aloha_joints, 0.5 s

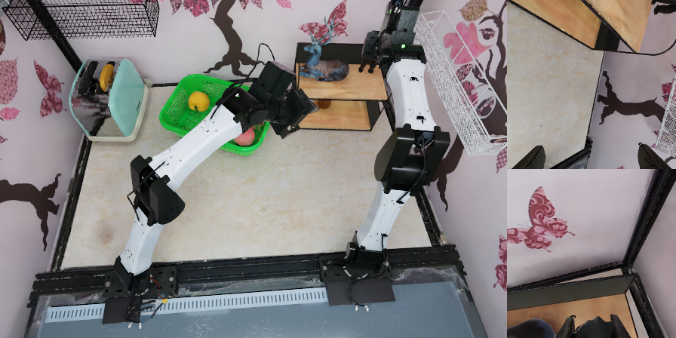R joints -11 114 116 -33 2 2, 568 -420 305, 83 -19 -52, -24 -97 -2, 29. L joints -51 127 133 -47 13 -75, 346 -179 265, 30 -71 -64, 19 -61 77, 70. Camera -140 -16 882, 48 -2 -88, -7 -100 -1
[-0.883, 2.215, 2.322, -0.827, 0.230, -1.313, 0.74, -0.186, 1.993, 2.018, -0.569, 0.034, 0.039, 0.30]

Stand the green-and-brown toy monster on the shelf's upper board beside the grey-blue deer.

[-0.883, 2.215, 2.322, -0.827, 0.230, -1.313, 0.75, -0.181, 2.023, 2.044, -0.591, 0.043, 0.036, 0.00]
